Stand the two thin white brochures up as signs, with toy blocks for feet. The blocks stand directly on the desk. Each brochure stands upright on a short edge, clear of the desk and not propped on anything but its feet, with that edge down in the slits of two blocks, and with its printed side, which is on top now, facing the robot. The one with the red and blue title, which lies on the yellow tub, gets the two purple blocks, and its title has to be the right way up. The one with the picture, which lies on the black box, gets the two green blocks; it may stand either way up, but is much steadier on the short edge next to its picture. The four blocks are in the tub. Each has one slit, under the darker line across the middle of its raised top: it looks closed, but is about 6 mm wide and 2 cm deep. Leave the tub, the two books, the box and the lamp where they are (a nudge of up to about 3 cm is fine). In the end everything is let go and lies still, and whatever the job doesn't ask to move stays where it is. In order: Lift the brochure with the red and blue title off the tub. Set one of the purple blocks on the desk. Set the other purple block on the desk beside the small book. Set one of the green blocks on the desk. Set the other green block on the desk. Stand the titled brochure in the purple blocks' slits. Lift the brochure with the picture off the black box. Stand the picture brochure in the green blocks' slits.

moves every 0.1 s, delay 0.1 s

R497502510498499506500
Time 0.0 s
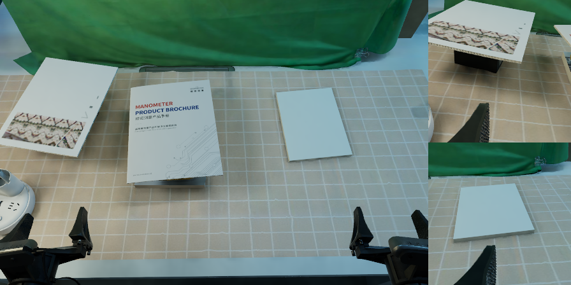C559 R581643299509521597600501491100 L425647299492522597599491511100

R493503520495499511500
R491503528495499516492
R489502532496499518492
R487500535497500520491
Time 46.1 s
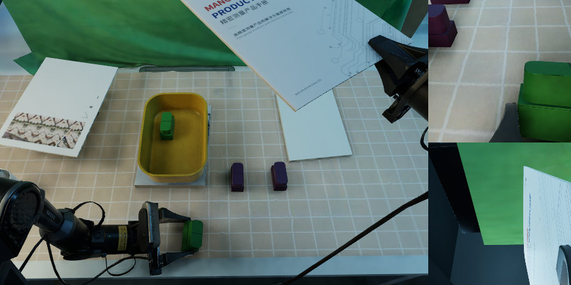C559 R554576335448500586495600497004 L486678297588544518515509402065

L499505500498499497490
L500502500499499497490
hold
hold
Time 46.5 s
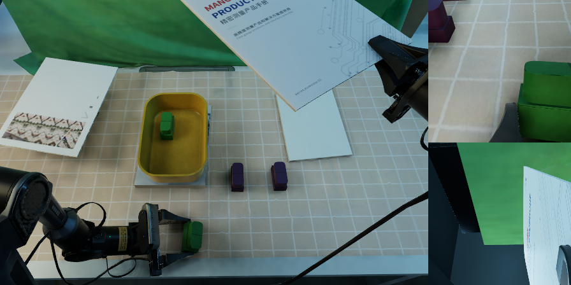C559 R554576335448500586495600497004 L486679296588543517515508402065

L499501500498499499490
L499501500498499499490
hold
hold
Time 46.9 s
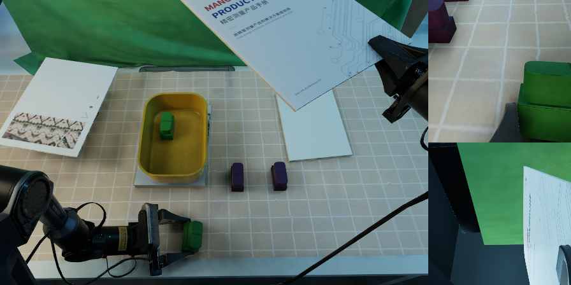C559 R554576335448500586495600497004 L486679297589543518516508402065

hold
hold
hold
L500501499499501498490
L500501499499503496490
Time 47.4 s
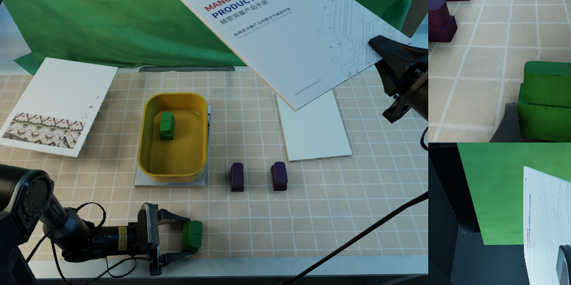C559 R554576335448500586495600497004 L486679297589542518516507402065

L500501500499502497526
L500501500500502499526
L500500501501502500517
hold
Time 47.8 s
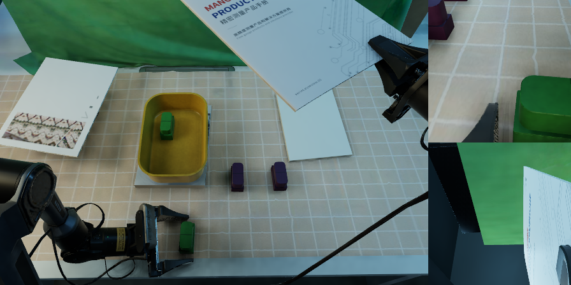C559 R554576335448500586495600497004 L485680296590540516516504401089

L501500502
L501500503
L501500502
L500486501501498502500
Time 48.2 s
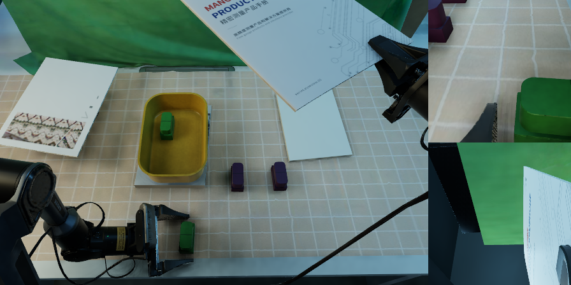C559 R554576335448500586495600497004 L485680296590540515515505401090

L500471501500497503500
L498459501500495503500
L496456499498495501500
L499462506498489500500
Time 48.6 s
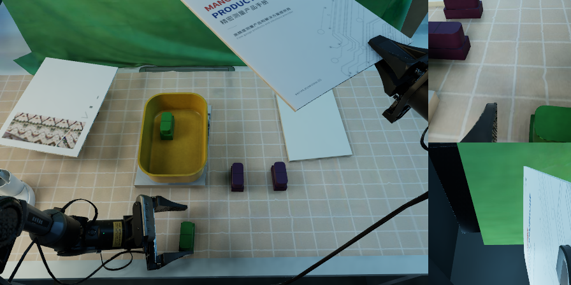C559 R554576335448500586495600497004 L485670299589541520519508402090

L503468513497483500500
L506472522498478500492
L506473528498475499492
L504473532498474498492
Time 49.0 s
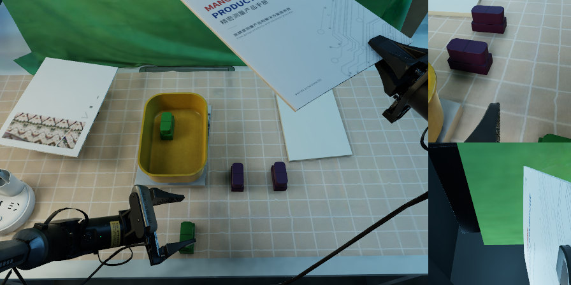C559 R554576335448500586495600497004 L486660302584544534534508406084

L501474533497474498495
L498477535495474498493
L495479537493475499495
L492483540492476500493
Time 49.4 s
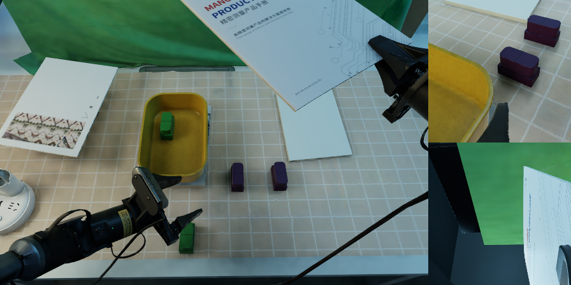C559 R554576335448500586495600497004 L487654311573545552555506417076

L490485541491477502495
L489489541490478503493
L489494540488479504495
L490498538488480504494
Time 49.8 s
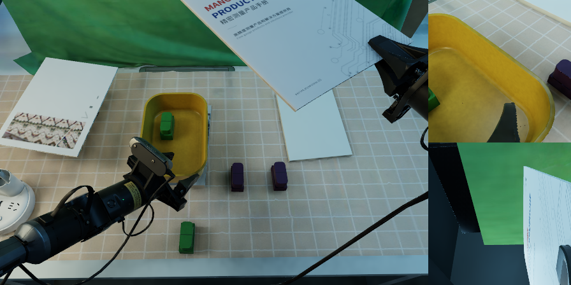C559 R554576335448500586495600497004 L483649327553553566577502436066

L490499536487480504500
L490499535487480504493
L490499534487479504495
L489501533487480504494
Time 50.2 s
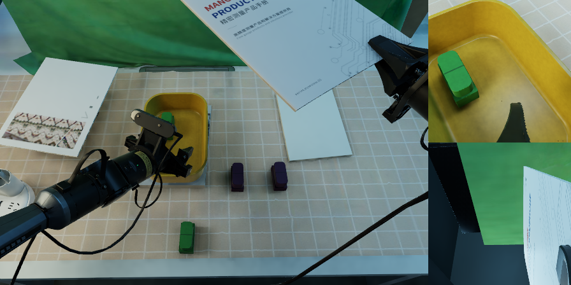C559 R554576335448500586495600497004 L479649340534565568589500455058

L488501532487480504500
L486503532486481504494
L484505532485481503495
L484508529485483502493
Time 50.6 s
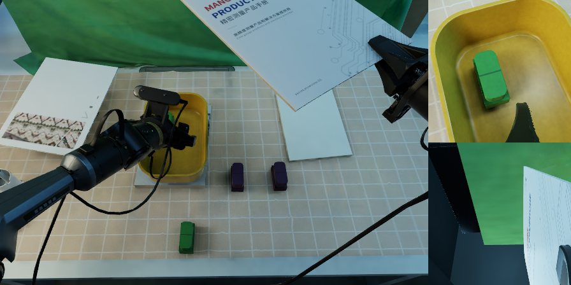C559 R554576335448500586495600497004 L476650352515576563597501476050

L486508525486486502495
L489507520488490501500
L494504511492494500500
L496502508493496500500
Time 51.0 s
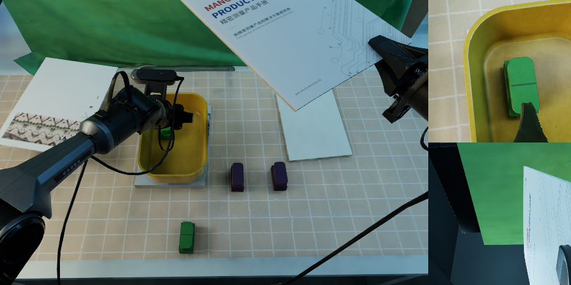C559 R554576335448500586495600497004 L471653360504585553600501492045

L496501508494496500500
L496501509494496500500
L496501508494496500500
L496501507495497500500
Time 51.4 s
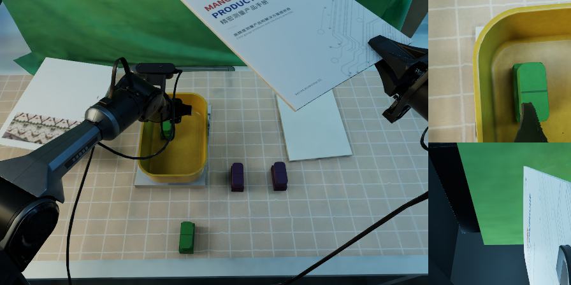C559 R554576335448500586495600497004 L470654364500588547600501497045

L497501506495497499500
L498501506496497499500
L498500505496497499500
L499499502
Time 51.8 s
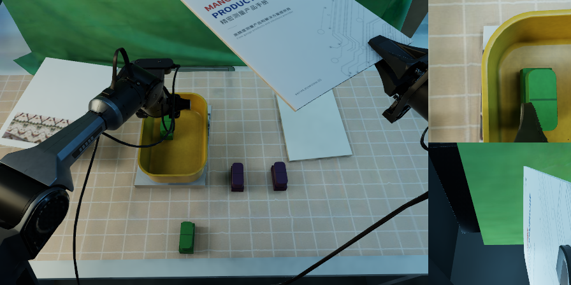C559 R554576335448500586495600497004 L469655366498591542600501501045

L500498500
L501497499
L502497500
L502497500
